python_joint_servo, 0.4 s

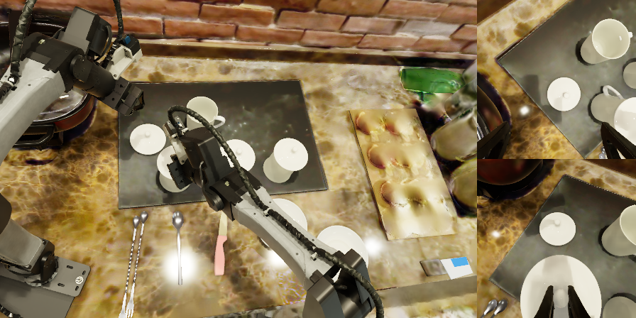R joints 53 108 83 -20 0 0, 312 103 150, 43 56 -71, 79 -61 0, 16. L joints -2 94 89 -58 13 11, 392 260 207, 42 -24 -87, -30 -95 11, 92. Camera 1 14 862, 45 -7 -89, 25 -95 20
right.servo_j([0.921, 1.877, 1.445, -0.358, 0.004, 0.006])
right.gripper.move(0.016)
left.servo_j([-0.037, 1.639, 1.547, -1.020, 0.222, 0.192])
left.gripper.move(0.092)

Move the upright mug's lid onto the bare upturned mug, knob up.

right.servo_j([0.923, 1.838, 1.367, -0.252, 0.010, 0.011])
right.gripper.move(0.000)
left.gripper.move(0.093)
